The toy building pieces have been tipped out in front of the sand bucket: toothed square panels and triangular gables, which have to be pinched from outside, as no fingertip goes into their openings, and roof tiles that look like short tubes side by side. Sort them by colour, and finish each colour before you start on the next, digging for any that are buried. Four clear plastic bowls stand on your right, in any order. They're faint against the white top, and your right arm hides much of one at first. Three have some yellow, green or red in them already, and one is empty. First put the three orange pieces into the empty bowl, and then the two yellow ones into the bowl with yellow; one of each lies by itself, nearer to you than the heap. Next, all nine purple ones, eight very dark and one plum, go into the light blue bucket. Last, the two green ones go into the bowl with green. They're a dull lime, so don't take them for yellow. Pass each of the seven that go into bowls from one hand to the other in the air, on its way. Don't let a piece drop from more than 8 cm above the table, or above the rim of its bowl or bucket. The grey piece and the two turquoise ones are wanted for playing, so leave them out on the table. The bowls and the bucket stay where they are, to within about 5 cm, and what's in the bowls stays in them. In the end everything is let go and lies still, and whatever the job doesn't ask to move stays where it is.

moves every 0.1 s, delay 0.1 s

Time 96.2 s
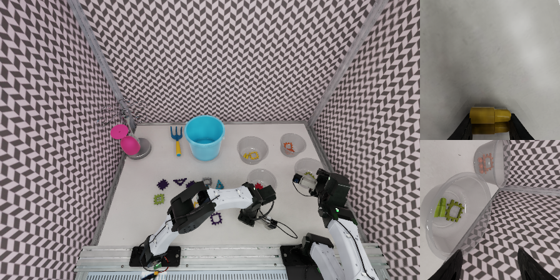C552 R620684349530549582516413546063 L544722312512599492450500414040

L497503499
L497503499
L497502500
L497503500
L497503499
L497502499
L497503500
L497503500
L492493497498498504490
L487484495497495506490
L482470498494480506490
L478457502491465506490
L478452508490450504490
L479449516491440501490
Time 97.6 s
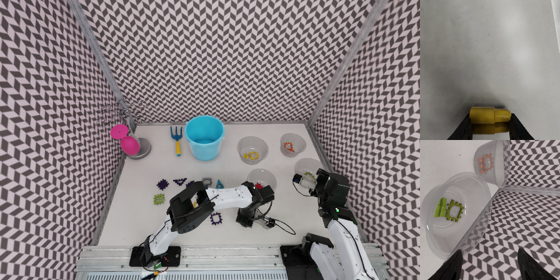C552 R620684349530549582516413546063 L538720310506599486465489407040

L480453519492436501490
L477461517490436504490
L478471515488437507490
L480477515487437509490
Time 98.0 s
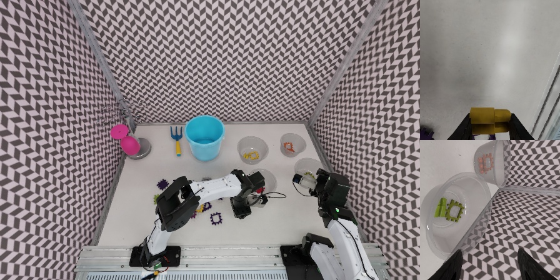C552 R620684349530549582516413546063 L532710315512598482522480405040

R476510489496486502500 L485480516487437510490
R451520478491471504500 L489479518487437510490
R428522464491459504500 L495480520488437510490
R415525454491452504500 L499482524488438511490
